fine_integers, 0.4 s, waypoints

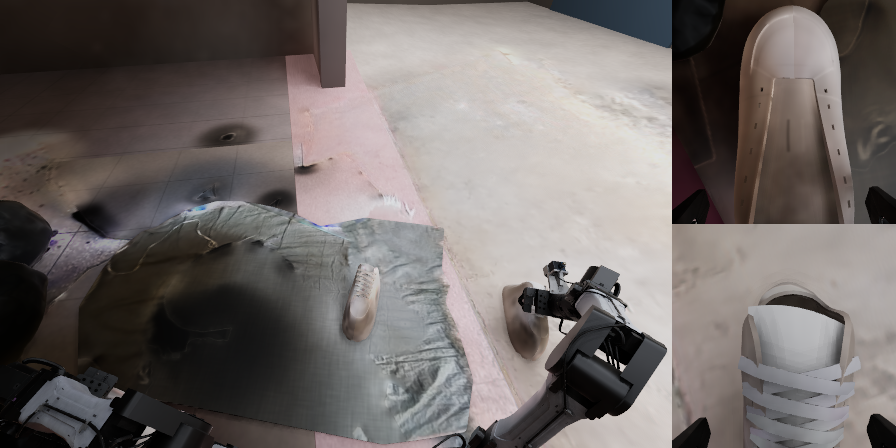R 351 -549 77, 51 -10 -86, -24 -97 -3, 95. L 119 586 126, 12 36 -93, 95 -31 0, 93. Camera -48 53 856, 69 -3 -72, -4 -100 0
35061,-54918,7732,29705,-3786,8280,9459,11871,58593,12554,-23355,-16896,-4625,9340

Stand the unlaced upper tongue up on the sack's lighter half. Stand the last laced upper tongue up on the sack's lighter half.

36681,-55522,5210,29365,-4030,8357,9460,12589,60184,9049,-23427,-16726,-4734,9460
